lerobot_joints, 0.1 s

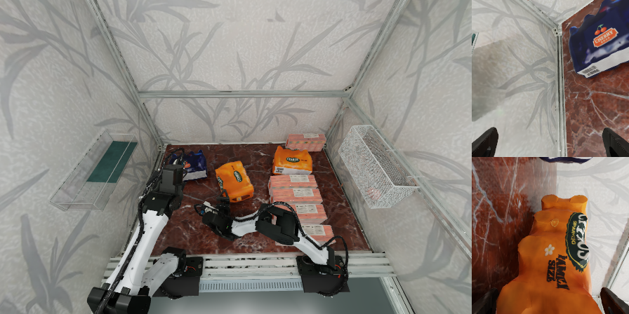R joints 72 137 79 21 73 -56, 305 115 59, 98 -7 -18, 19 2 98, 92. L joints -11 55 56 -42 -37 25, 284 355 275, 70 49 -52, 0 -73 -69, 92. Camera -116 57 901, 64 0 -77, -1 -100 -1
{"right_j1.pos": 72.0, "right_j2.pos": 137.1, "right_j3.pos": 79.3, "right_j4.pos": 21.4, "right_j5.pos": 72.9, "right_j6.pos": -56.3, "right_grip.pos": 99, "left_j1.pos": -10.7, "left_j2.pos": 55.2, "left_j3.pos": 56.2, "left_j4.pos": -42.0, "left_j5.pos": -37.3, "left_j6.pos": 25.5, "left_grip.pos": 99}

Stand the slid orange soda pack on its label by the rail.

{"right_j1.pos": 70.5, "right_j2.pos": 136.9, "right_j3.pos": 77.8, "right_j4.pos": 25.4, "right_j5.pos": 70.1, "right_j6.pos": -59.3, "right_grip.pos": 100, "left_j1.pos": -10.7, "left_j2.pos": 55.2, "left_j3.pos": 56.2, "left_j4.pos": -42.0, "left_j5.pos": -37.4, "left_j6.pos": 25.5, "left_grip.pos": 100}
